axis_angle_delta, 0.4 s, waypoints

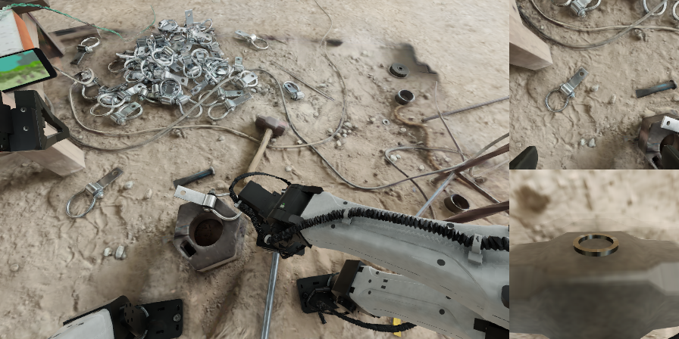R 120 -101 25, -6 -4 -100, -33 -94 6, 17. L 272 278 320, 47 0 -88, 1 -100 1, 94. Camera 57 0 570, 45 -12 -89, -14 -99 6

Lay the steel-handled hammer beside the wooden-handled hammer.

right position: 1.0 0.7 3.6; rotation: 0.56 -0.82 0.08 3.6; gripper: 0.2
